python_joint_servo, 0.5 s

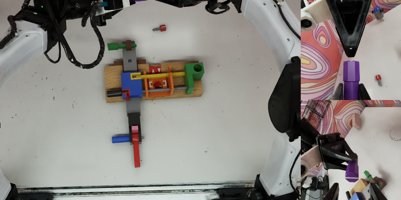R joints 12 119 102 -33 -62 5, 457 -55 223, 12 93 -36, 59 -36 -72, 44. L joints -19 114 78 13 50 56, 460 12 203, 32 -92 -24, -79 -12 -60, 20. Camera 0 0 854, 31 -5 -95, -3 -100 4
right.servo_j([0.216, 2.082, 1.784, -0.577, -1.088, 0.084])
right.gripper.move(0.044)
left.servo_j([-0.333, 1.985, 1.367, 0.231, 0.872, 0.981])
left.gripper.move(0.020)

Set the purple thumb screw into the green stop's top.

right.servo_j([0.232, 2.084, 1.790, -0.572, -1.058, 0.092])
right.gripper.move(0.043)
left.servo_j([-0.333, 1.990, 1.368, 0.230, 0.868, 0.981])
left.gripper.move(0.000)
